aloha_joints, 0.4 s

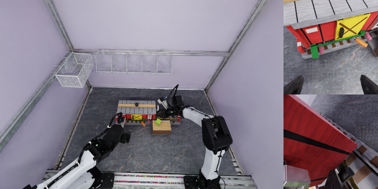R joints 16 116 76 -18 -53 -3, 402 -51 96, 10 85 -51, 60 -46 -65, 0. L joints -37 52 33 -22 -17 -14, 256 168 148, 74 -20 -64, -27 -96 0, 89. Camera -51 50 859, 64 1 -77, 3 -100 1
[-0.643, 0.906, 0.569, -0.390, -0.289, -0.249, 0.97, 0.277, 2.017, 1.322, -0.316, -0.920, -0.051, 0.00]

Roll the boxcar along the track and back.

[-0.643, 0.906, 0.569, -0.390, -0.288, -0.249, 0.98, 0.298, 1.998, 1.326, -0.257, -0.909, -0.025, 0.00]
